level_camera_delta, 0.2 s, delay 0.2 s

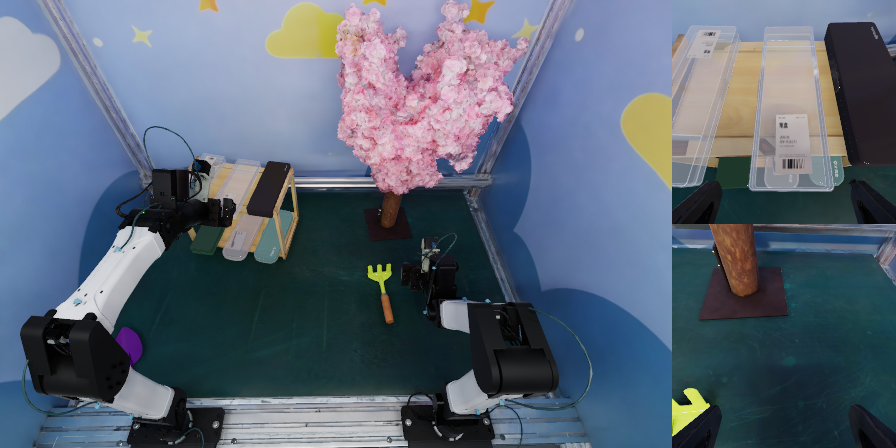R 255 809 511, 4 54 84, 100 -5 -1, 92. L -302 620 570, 13 62 77, 99 0 -17, 92. Camera 885, 0 77 63, 100 -1 0

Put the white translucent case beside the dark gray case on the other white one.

L504497511503500500500
